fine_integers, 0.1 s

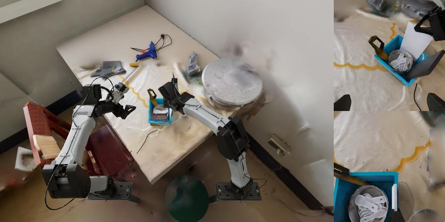R 440 1 159, 64 8 -76, 1 -100 -9, 2. L 366 215 248, 55 -59 -59, -72 -69 2, 91. Camera -100 7 960, 50 2 -86, 0 -100 -3
44009,123,15890,-28706,260,-10403,219,36551,21477,24843,23146,-9769,11629,9126

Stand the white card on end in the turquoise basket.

43966,56,15744,-28780,258,-10288,2568,36549,21466,24850,23117,-9781,11643,9220
